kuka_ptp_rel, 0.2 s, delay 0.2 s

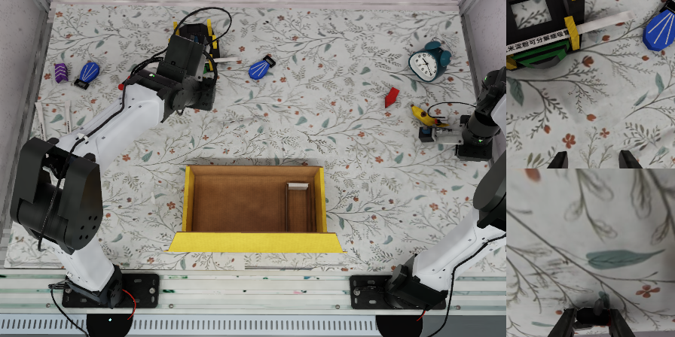R joints -25 116 77 -49 14 -103, 320 -502 14, -6 -25 -97, 97 -22 0, 29. L joints -23 110 78 -28 -1 -10, 437 124 90, 50 -18 -85, -23 -97 7, 36. Camera -6 11 867, 31 -1 -95, 1 -100 1

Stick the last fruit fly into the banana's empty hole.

R: PTP_REL {A1 2.34, A2 -1.15, A3 5.29, A4 -8.06, A5 -0.52, A6 6.06}
R: GRIP(18.3)
